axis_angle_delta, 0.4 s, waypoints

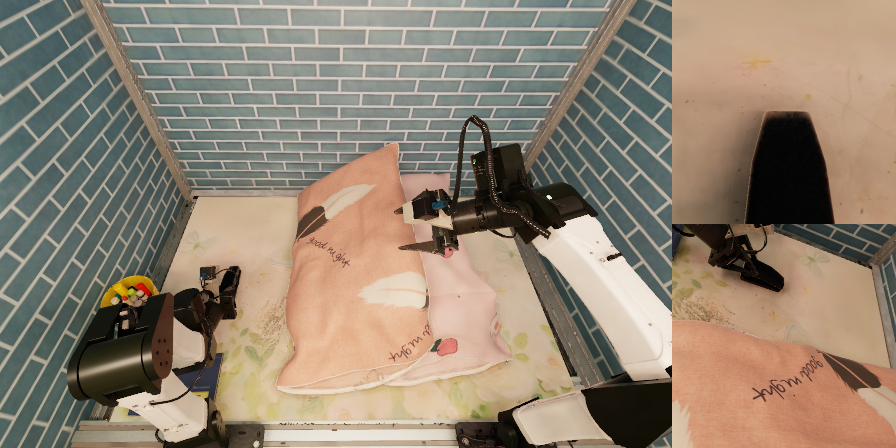R 308 -76 351, 20 83 -52, 91 4 41, 70. L 348 350 40, 88 -5 -46, -2 -100 7, 33. Camera -57 59 801, 64 -1 -77, -1 -100 1

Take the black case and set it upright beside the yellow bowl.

right position: -0.6 -0.5 -1.5; rotation: -0.37 0.93 -0.02 5.0; gripper: 7.0
left position: 0.1 1.0 -0.5; rotation: 0.57 -0.80 0.18 4.9; gripper: 0.0
